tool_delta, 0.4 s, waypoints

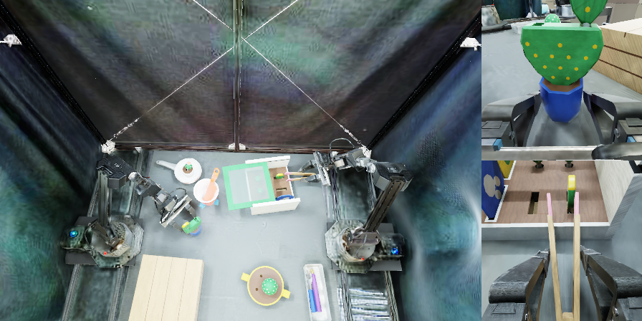R 281 1178 491, -88 46 -15, -16 2 99, 30. L -171 1190 270, 73 20 -65, -67 0 -75, 52. Camera 1220, 2 90 43, 100 -2 0

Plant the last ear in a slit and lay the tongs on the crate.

R580494486507499493496 L501499500500500500489
